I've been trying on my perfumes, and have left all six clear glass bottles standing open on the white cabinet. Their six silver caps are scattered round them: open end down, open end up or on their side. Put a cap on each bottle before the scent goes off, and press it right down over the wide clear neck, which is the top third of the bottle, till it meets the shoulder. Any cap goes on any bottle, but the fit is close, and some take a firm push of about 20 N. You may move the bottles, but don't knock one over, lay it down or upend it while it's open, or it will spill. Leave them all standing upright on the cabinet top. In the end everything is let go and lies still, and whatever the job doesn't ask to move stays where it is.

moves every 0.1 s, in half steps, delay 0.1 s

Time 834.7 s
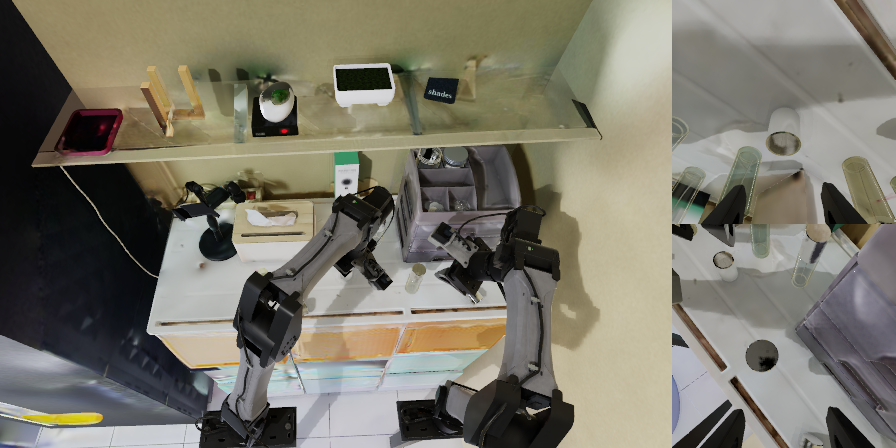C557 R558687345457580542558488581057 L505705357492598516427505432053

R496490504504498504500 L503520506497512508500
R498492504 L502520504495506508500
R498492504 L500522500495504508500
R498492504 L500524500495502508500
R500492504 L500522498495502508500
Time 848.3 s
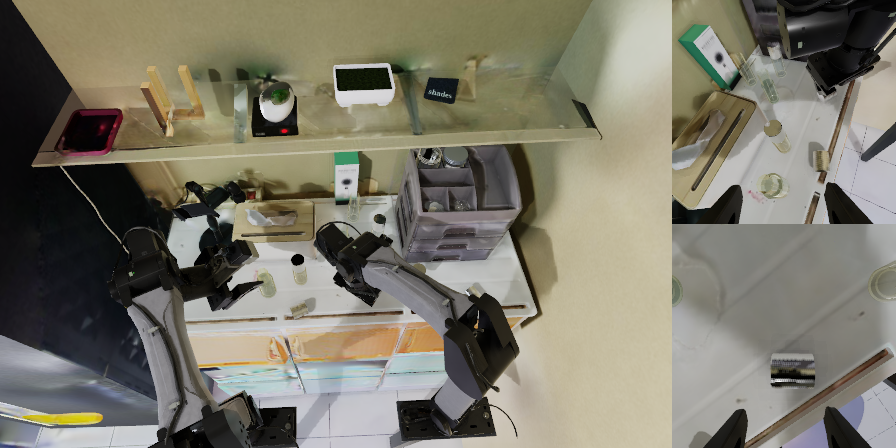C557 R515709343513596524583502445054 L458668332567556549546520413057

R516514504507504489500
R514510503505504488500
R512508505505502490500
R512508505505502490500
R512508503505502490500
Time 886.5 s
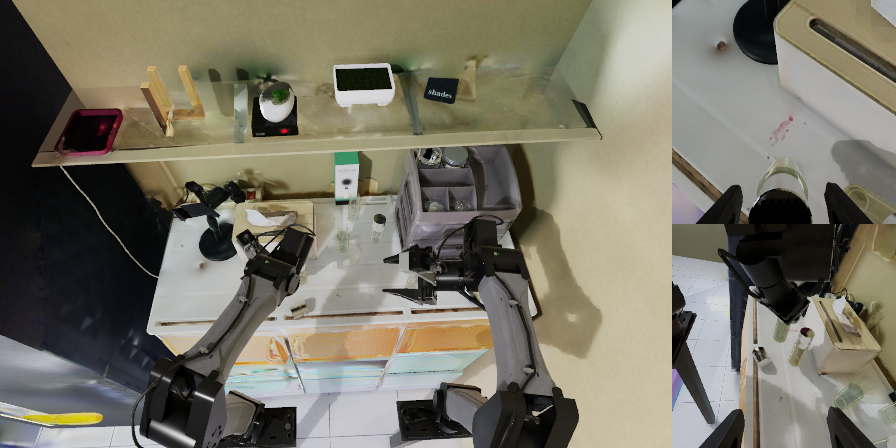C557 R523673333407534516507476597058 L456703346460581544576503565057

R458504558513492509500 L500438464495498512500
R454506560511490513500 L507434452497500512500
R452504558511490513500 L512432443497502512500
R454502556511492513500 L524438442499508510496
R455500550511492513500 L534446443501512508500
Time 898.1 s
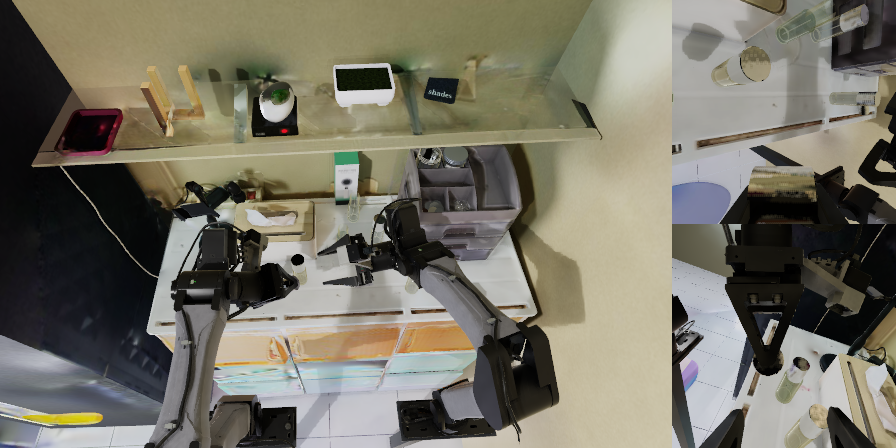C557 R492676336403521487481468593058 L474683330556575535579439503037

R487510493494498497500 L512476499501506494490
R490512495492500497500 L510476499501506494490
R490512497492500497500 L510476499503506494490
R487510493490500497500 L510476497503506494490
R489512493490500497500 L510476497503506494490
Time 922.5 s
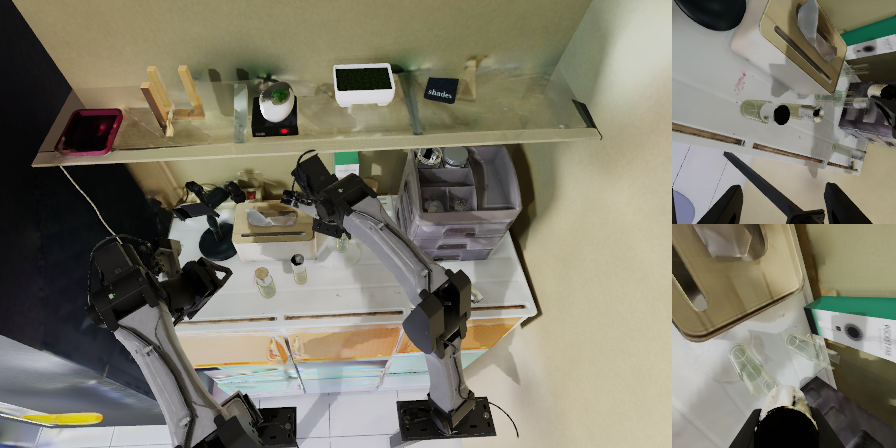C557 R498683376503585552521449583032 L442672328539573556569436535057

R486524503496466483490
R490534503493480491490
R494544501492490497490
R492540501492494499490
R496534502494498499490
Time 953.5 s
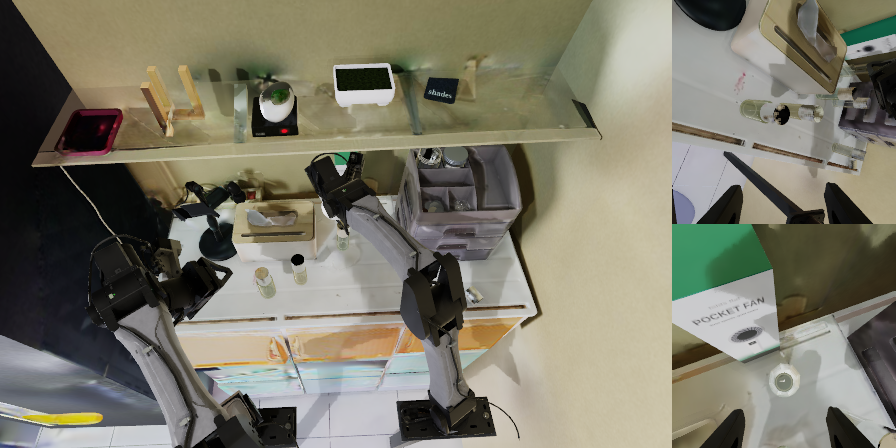C557 R509693397522572566596498470057 L442672328539573556569436535057

R500496522508504499500
R500494522508504499500
R500494520508504499500
R500492520508504499500
R500492520508504499500
R500492520508504499500
R500492520508504499500
R500492520508504499500
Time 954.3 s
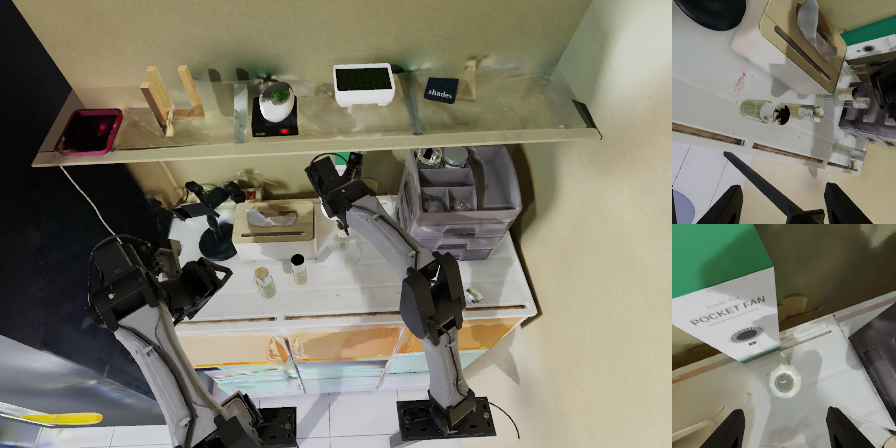C557 R509694397522572565595498470057 L442672328539573556569436535057

R500490518508502499500
R499484514508502501500
R499482510506500501500
R497484506
R497486506
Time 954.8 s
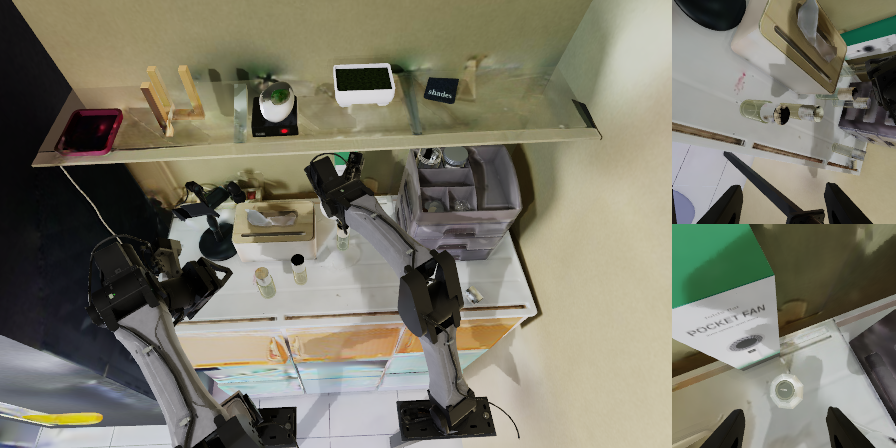C557 R509694399523571567595498469057 L442672328539573556569436535057

R498488504
R500490504
R500492504
R498492502
R498492502
R498492502
R500492502
R498492502
R500492502
R500492502
R498492502
R498492502
R491508507500494502500
R485522513498490504500
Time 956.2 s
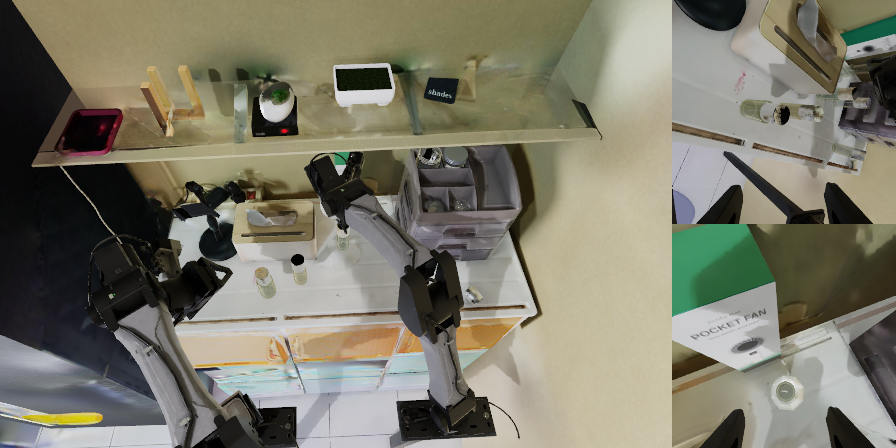C557 R509693399523570567595498469057 L442672328539573556569436535057

R490536521498490504500
R494548522496490504500
R496548516494492501500
R497548508494492501496
R496544504492492499500
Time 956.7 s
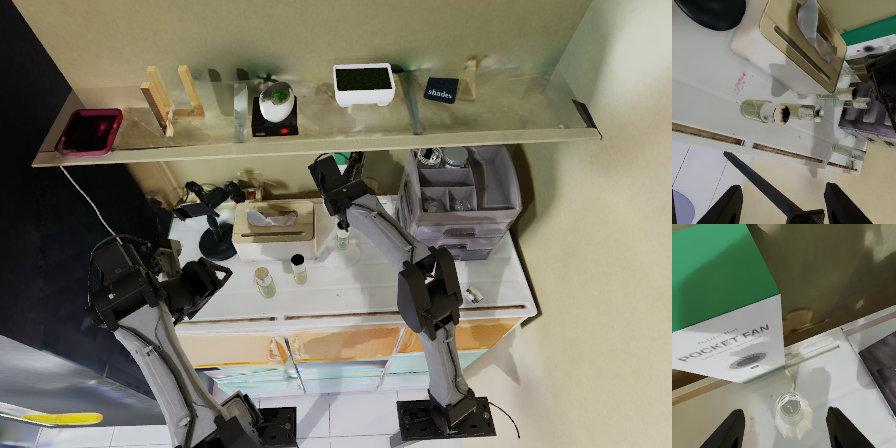C557 R510697403522569569595500469057 L442672328539573556569436535057

R494540499492492499500
R494534499492492499500
R496532496492494499500
R497530494492494499500
R497528492492494499500
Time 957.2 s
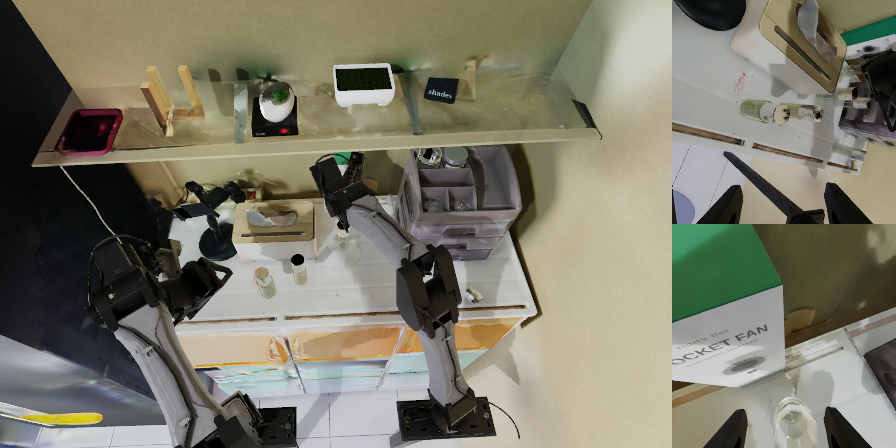C557 R510699404522570568595500470054 L442672328539573556569436535057

R503522494494498497492
R509514495498502498492
R509512495498502498460
R507514495498502498460
R505514494498502498472
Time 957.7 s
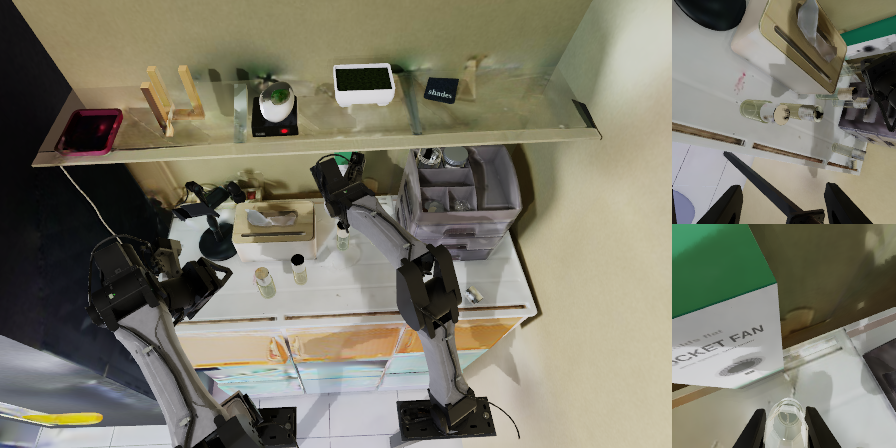C557 R510700405522569568595500469027 L442672328539573556569436535057

R505514494496502498474
R505512494498502498474
R505512494498502498474
R505514494
R505514494
R505514494
R503512494
R505512494
R503514494
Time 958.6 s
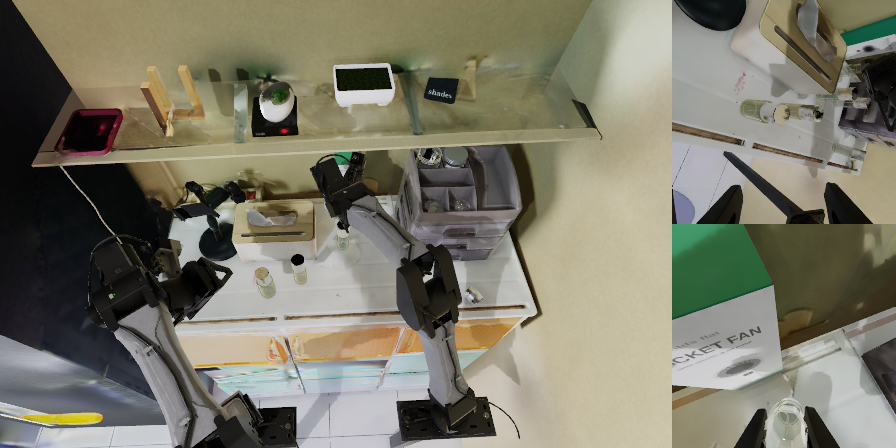C557 R511700405523569569595499469027 L442672328539573556569436535057

R503514494
R503512494
R503514494
R503514494
R503514494
R503514494
R503514492
R501514492
R501514490494498499490
R501512490492498499490
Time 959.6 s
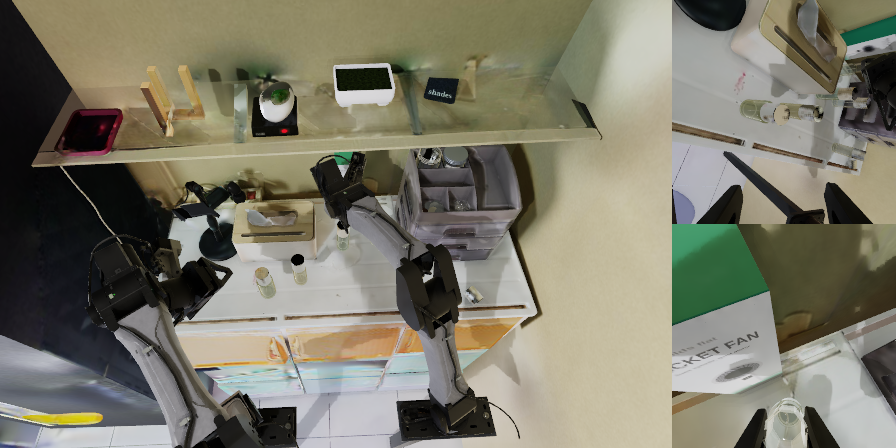C557 R511700405524568570595500468027 L442672328539573556569436535057

R501514490492498499490
R492488481494494501490
R481464472494492503490
R489454473496494502490
R501442474498498498490
R501450468498498498490
R502456462498498498490
R496446461506498503490
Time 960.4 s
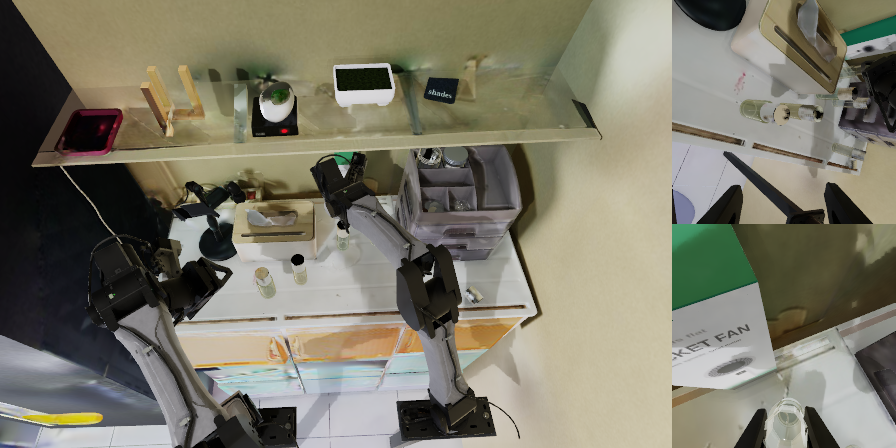C557 R512700404525569568595497468027 L442672328539573556569436535057

R492436459513498507490
R495436449513498509490
R495438449513498509490
R497438449513498509490
R497438449515500510490
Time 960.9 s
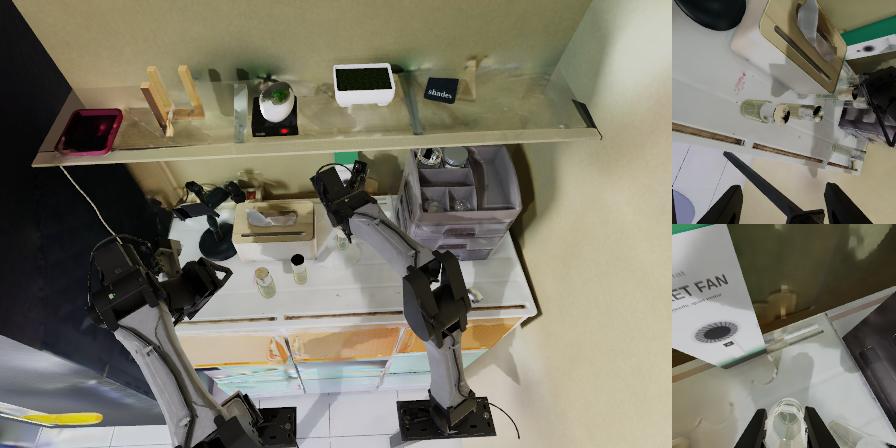C557 R513700395525570567595496468027 L442672328539573556569436535057

R497438447515500510490
R497438447515500510490
R499440448515500510490
R501444446515500510490
R508456435508500503490
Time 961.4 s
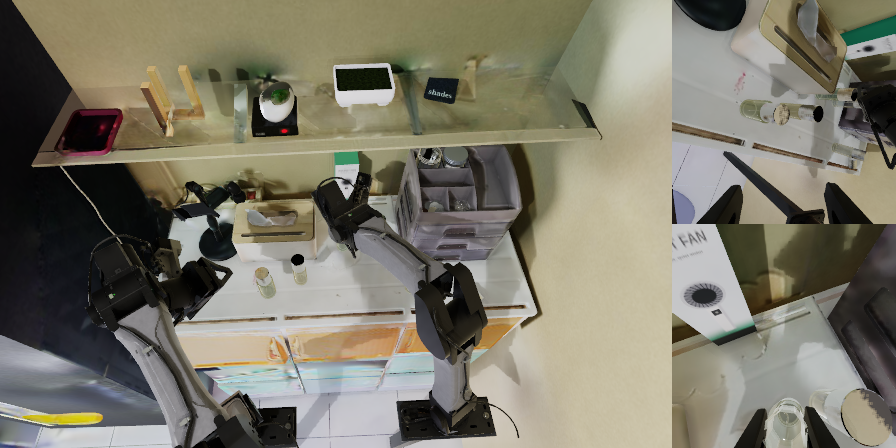C557 R514699386525570567595497468027 L442672328539573556569436535057

R515466425502498498490
R511466427
R511466429502496500490
R488460435505486509490
R468460439509476515490
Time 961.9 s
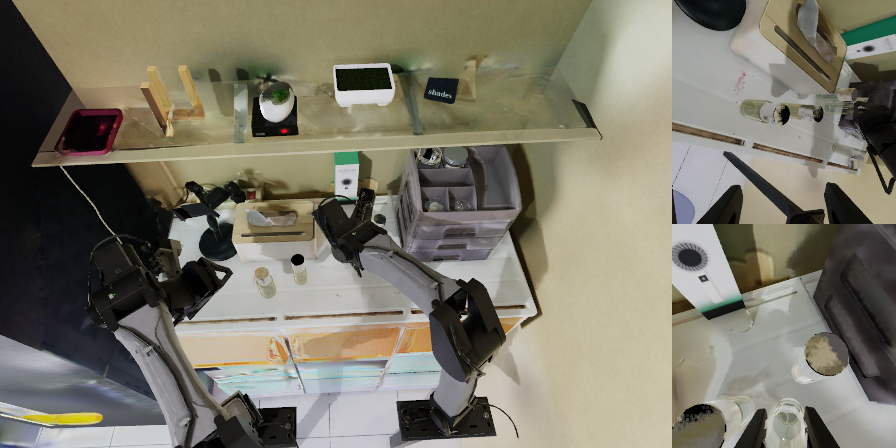C557 R516699374525570567595495470027 L442672328539573556569436535057

R460462432509470515490
R457464429509466515490
R457468427507466513490
R459470430507466511490
R456472433507468511490
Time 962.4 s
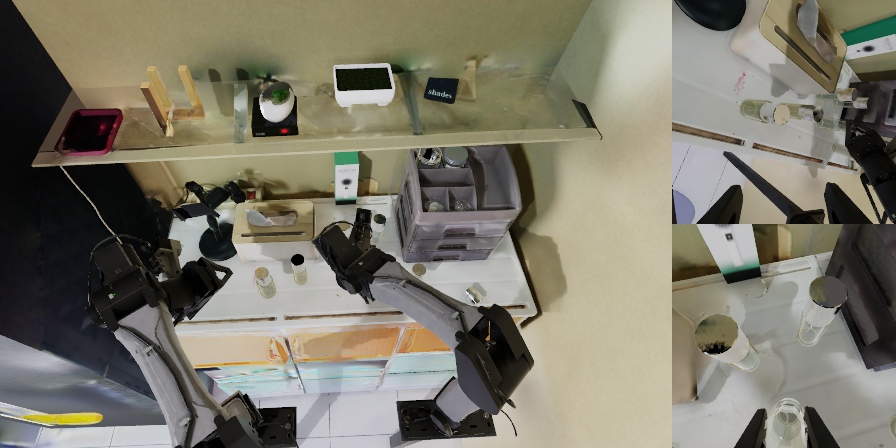C557 R512699361513570570599498483027 L442672328539573556569436535057

R458472438505470509490
R464470454505476509490
R473468463509484509490
R483470466513488507490
R489478473511492507490
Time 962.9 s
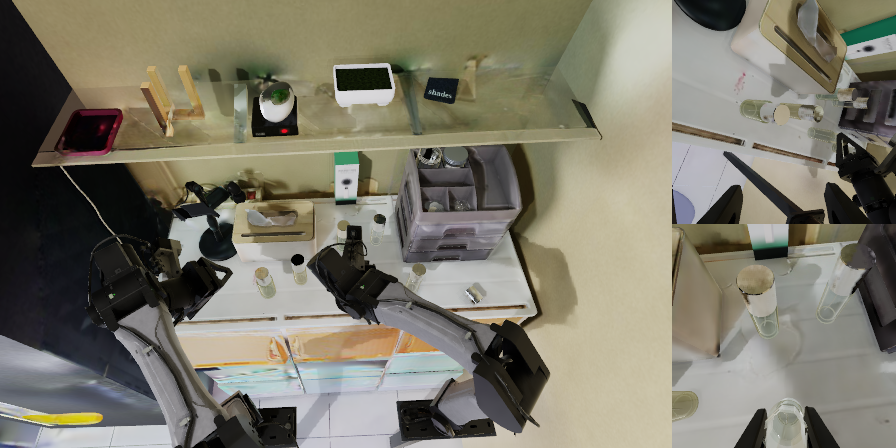C557 R507700351503570572600499496027 L442672328539573556569436535057

R492482483509496507490
R495482493507498507490
R495488493506498505490
R495494493
R495500493502496502490
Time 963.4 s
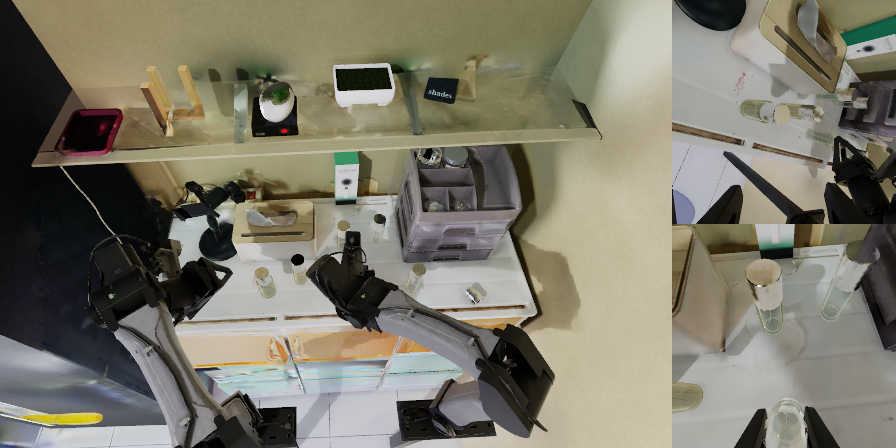C557 R507700350502567574600500497027 L442672328539573556569436535057

R495502491
R495504489
R495506489
R495506487
R497508486496496498490
